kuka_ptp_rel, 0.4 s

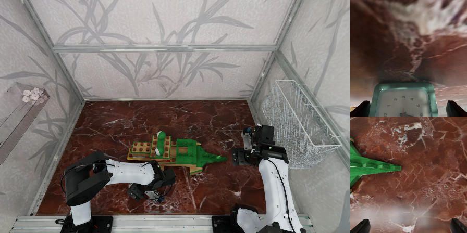R joints -14 59 52 -59 -5 -13, 229 -347 171, 42 -1 -91, 0 -100 1, 84. L joints -65 109 61 -62 -26 51, 166 122 28, 27 47 -84, -86 51 2, 82. Camera -130 -57 876, 64 0 -77, 0 -100 -1

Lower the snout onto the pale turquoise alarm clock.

R: GRIP(83.3)
L: PTP_REL {A1 0.04, A2 0.00, A3 0.22, A4 -0.35, A5 0.03, A6 0.12}
L: GRIP(39.7)
